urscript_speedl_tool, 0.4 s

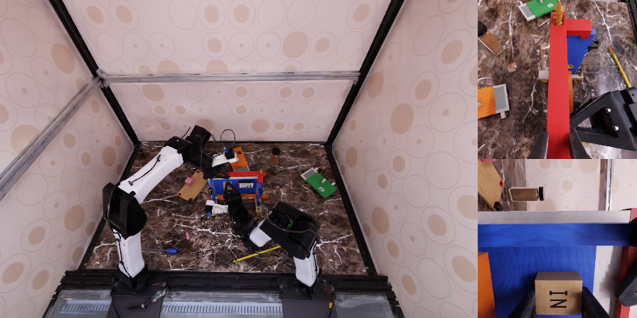R -53 735 456, -29 -1 96, 2 -100 0, 42. L -59 665 478, 69 72 0, 3 -2 -100, 20. Camera 885, -1 77 64, 100 1 0

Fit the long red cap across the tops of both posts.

speedl(in_tool([0.000, 0.000, 0.000, 0.00, 0.00, 0.00]), a=5) # right
rq_move(255) # right
speedl(in_tool([-0.005, -0.001, -0.001, 0.01, -0.03, -0.01]), a=5) # left
rq_move(171) # left
